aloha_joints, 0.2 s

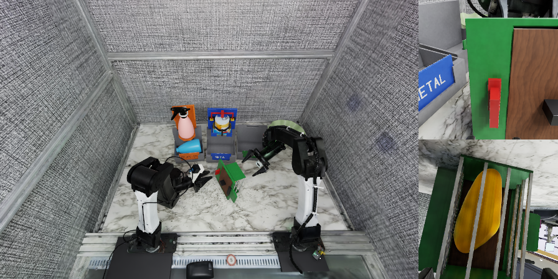R joints 6 126 93 -91 -54 41, 304 -133 115, -39 78 -49, -84 -52 -16, 79. L joints -21 112 17 86 44 8, 280 69 87, 40 -91 -12, -91 -40 -2, 27. Camera -156 56 856, 66 1 -75, -1 -100 -2
[-0.370, 1.963, 0.294, 1.499, 0.761, 0.145, 0.29, 0.100, 2.199, 1.631, -1.594, -0.950, 0.707, 0.84]

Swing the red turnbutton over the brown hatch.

[-0.370, 1.963, 0.294, 1.499, 0.761, 0.145, 0.28, 0.115, 2.229, 1.634, -1.608, -1.040, 0.839, 0.85]
